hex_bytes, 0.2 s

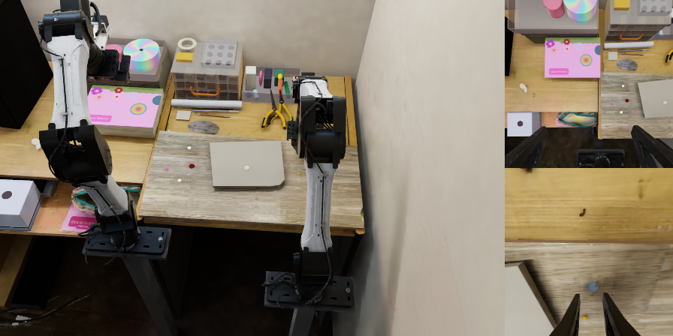R 151 1028 845, 1 100 -1, 100 -1 -7, 27. L -344 741 833, 2 89 45, 100 1 -7, 95. Camera 1056, 0 80 60, 100 0 0

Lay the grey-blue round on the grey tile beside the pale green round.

7FA80983F800800800B3A800800800800800800000
